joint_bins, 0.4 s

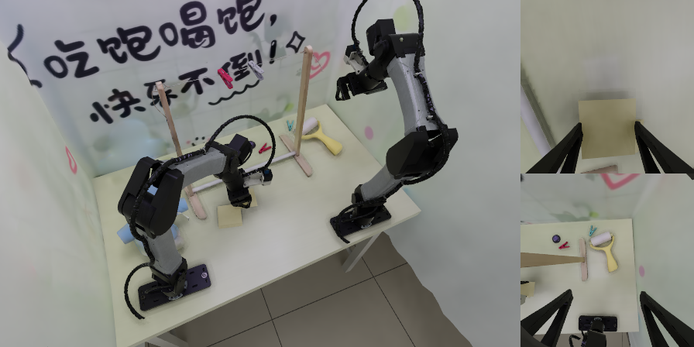R joints -14 77 97 -83 -7 -12, 277 -357 302, 47 0 -88, 0 -100 0, 93. L joints -50 98 64 -47 12 46, 186 32 59, -5 -26 -97, -99 12 2, 66. Camera -295 157 878, 55 -20 -81, -35 -94 0

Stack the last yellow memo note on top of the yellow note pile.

128 128 128 128 128 128 255 146 105 95 130 133 152 149
